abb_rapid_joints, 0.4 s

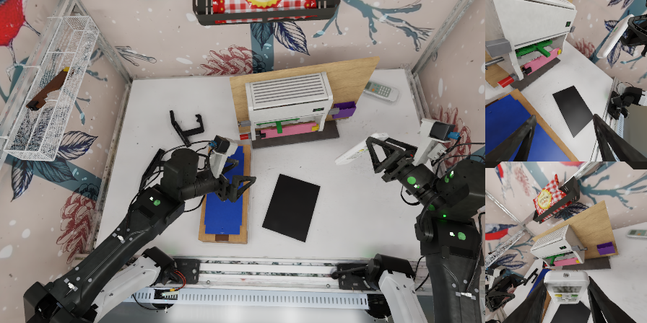R joints -11 42 40 -11 -40 26, 284 -251 298, 86 49 -17, 33 -76 -56, 54. L joints -32 60 42 -12 27 -10, 245 63 210, 42 -78 -46, -71 -60 37, 79. Camera 0 5 853, 39 8 -92, 3 -100 -8
T_ROB_R: MoveAbsJ [-11.0,41.6,40.1,-10.9,-39.6,26.0], vmax, fine, tool0;
T_ROB_R: g_MoveTo 54.3;
T_ROB_L: MoveAbsJ [-31.7,60.4,42.3,-12.1,26.9,-10.2], vmax, fine, tool0;
T_ROB_L: g_MoveTo 79.2;

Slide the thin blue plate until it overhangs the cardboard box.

T_ROB_R: MoveAbsJ [-4.1,56.3,50.8,-8.8,-21.8,13.7], vmax, fine, tool0;
T_ROB_R: g_MoveTo 13.0;
T_ROB_L: MoveAbsJ [-30.3,61.9,49.1,-31.0,21.4,5.4], vmax, fine, tool0;
T_ROB_L: g_MoveTo 79.8;
